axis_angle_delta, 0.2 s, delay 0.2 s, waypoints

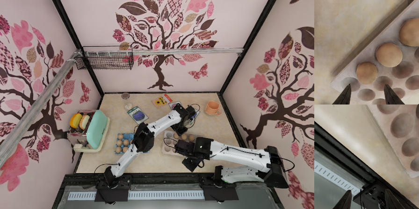R 67 -138 124, 0 0 -100, 70 -71 0, 49. L 284 -97 83, 3 -4 -100, -82 -57 0, 50. Camera -131 43 888, 64 0 -77, -1 -100 -1

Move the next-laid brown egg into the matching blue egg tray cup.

right position: 0.1 0.0 0.0; rotation: -0.75 0.65 0.14 0.6; gripper: 4.9
left position: 0.0 0.2 -2.8; rotation: 0.82 0.57 0.00 2.7; gripper: 4.9
